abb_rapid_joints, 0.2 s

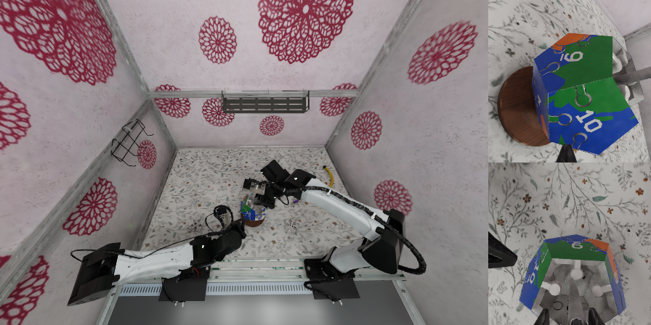R joints 45 91 81 -54 -17 -27, 233 2 191, 10 51 -86, 97 -23 -2, 30. L joints -75 57 19 3 -36 -78, 168 63 122, 75 -48 -46, 0 -69 72, 0. Camera -56 59 799, 64 0 -77, 0 -100 0
T_ROB_R: MoveAbsJ [44.7,91.0,81.5,-53.7,-17.1,-27.0], vmax, fine, tool0;
T_ROB_R: g_MoveTo 30.1;
T_ROB_L: MoveAbsJ [-74.5,56.6,19.1,2.5,-35.7,-77.6], vmax, fine, tool0;
T_ROB_L: g_MoveTo 0.0;

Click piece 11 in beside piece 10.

T_ROB_R: MoveAbsJ [44.9,91.0,82.1,-52.2,-16.7,-27.0], vmax, fine, tool0;
T_ROB_R: g_MoveTo 30.3;
